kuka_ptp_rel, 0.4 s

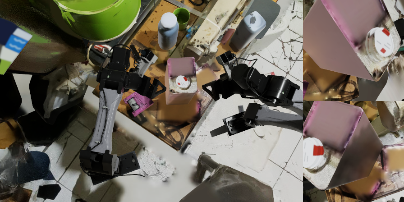R joints 44 49 68 -67 2 38, 163 -154 279, 50 44 -75, 21 -90 -39, 92. L joints -30 91 94 -75 44 11, 227 50 270, -16 -70 -69, -68 -43 59, 92. Camera -18 150 1301, 18 -7 -98, -33 -94 0

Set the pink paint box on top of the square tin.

R: PTP_REL {A1 -17.34, A2 2.12, A3 3.83, A4 -4.01, A5 -11.46, A6 -12.61}
L: PTP_REL {A1 4.16, A2 -20.63, A3 -29.44, A4 16.92, A5 -11.11, A6 16.35}
